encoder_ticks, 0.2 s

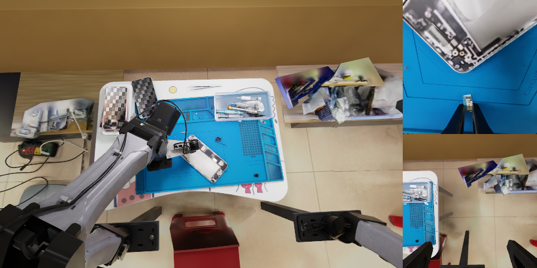R joints -13 76 99 -85 -5 -11, 271 -352 309, 48 0 -88, -1 -100 0, 92. L joints -27 95 53 -49 1 54, 233 194 15, -2 1 -100, -99 -15 1, 11. Camera 146 94 663, 23 -4 -97, -5 -100 3
1902,2908,3180,1080,1987,1926,92,1738,3126,2656,1490,2057,2665,11

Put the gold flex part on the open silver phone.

1902,2908,3180,1080,1987,1926,92,1735,3121,2661,1498,2058,2661,2
